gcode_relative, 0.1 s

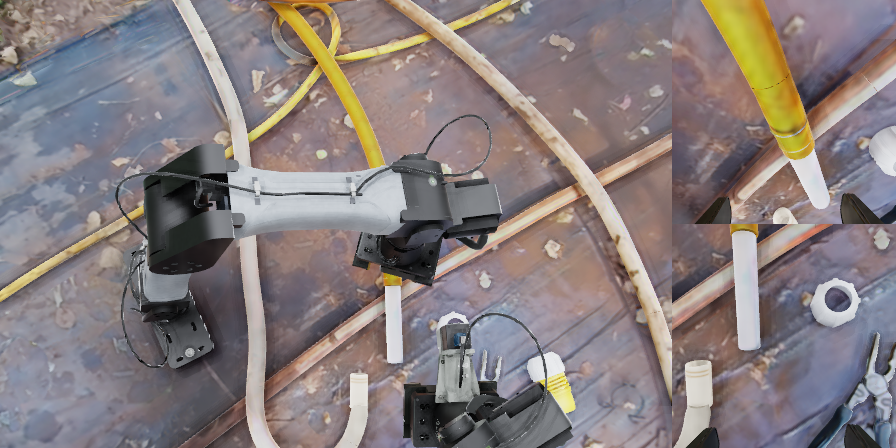R 285 -103 125, 13 42 -90, 90 -42 -7, 68. L 314 73 104, -8 -8 -99, 74 -67 -1, 60. Camera 150 -75 1003, 13 25 -96, 89 -45 0

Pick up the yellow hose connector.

T1 G91 G1 X8.0 Y-3.7 Z0.8 A0.2 B-0.2 C0.6 S68.1
T2 G91 G1 X0.0 Y0.0 Z0.0 A-0.6 B0.0 C-1.2 S59.6
